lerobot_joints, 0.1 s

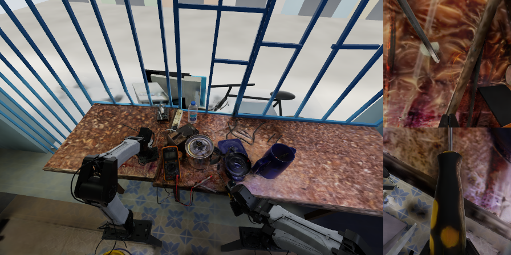R joints 46 55 15 -28 10 15, 152 -199 13, 39 14 -91, 46 -89 6, 29. L joints -5 98 61 -41 10 -23, 339 247 61, 21 -19 -96, 25 -94 24, 4. Camera -83 30 858, 65 2 -76, 6 -100 2
{"right_j1.pos": 45.6, "right_j2.pos": 54.9, "right_j3.pos": 14.8, "right_j4.pos": -27.8, "right_j5.pos": 10.4, "right_j6.pos": 15.3, "right_grip.pos": 30, "left_j1.pos": -5.5, "left_j2.pos": 97.7, "left_j3.pos": 61.4, "left_j4.pos": -40.7, "left_j5.pos": 10.0, "left_j6.pos": -22.8, "left_grip.pos": 4}

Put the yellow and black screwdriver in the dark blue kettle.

{"right_j1.pos": 47.5, "right_j2.pos": 48.8, "right_j3.pos": 17.5, "right_j4.pos": -34.0, "right_j5.pos": 10.8, "right_j6.pos": 17.9, "right_grip.pos": 0, "left_j1.pos": -5.6, "left_j2.pos": 97.7, "left_j3.pos": 61.9, "left_j4.pos": -40.8, "left_j5.pos": 9.3, "left_j6.pos": -22.7, "left_grip.pos": 0}
